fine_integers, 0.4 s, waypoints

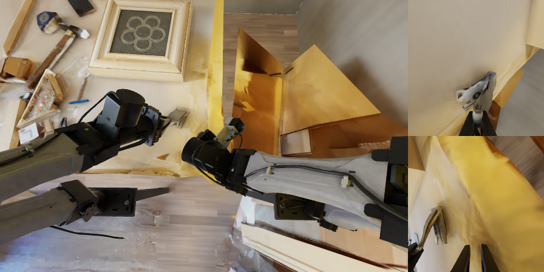R 202 8 21, 62 29 -72, -47 -61 -64, 15. L 244 122 50, 46 -44 -77, 72 -32 62, 9. Camera 56 -1 564, 26 1 -97, 2 -100 -1
20168,798,2121,-23154,9434,-6799,1460,24394,12158,5028,21133,12600,2407,879

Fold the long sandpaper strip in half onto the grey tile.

21203,1890,4637,-21508,10229,-4864,1395,23719,12837,4269,21087,12198,3682,0
